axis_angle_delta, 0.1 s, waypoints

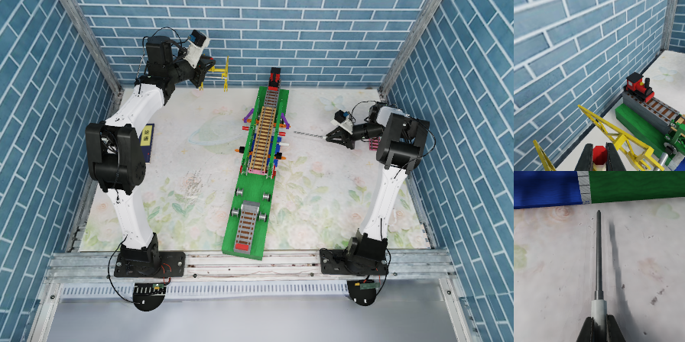R 463 -294 30, 20 81 -56, 97 -26 -3, 12. L 565 135 292, 70 -67 -27, -71 -68 -18, 12. Camera -171 13 890, 49 -3 -87, -1 -100 2

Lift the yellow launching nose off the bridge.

right position: 0.2 0.0 0.7; rotation: 0.03 -0.99 0.15 1.7; gripper: 0.0
left position: -2.0 3.3 -5.0; rotation: 0.04 0.97 -0.25 6.6; gripper: 0.0
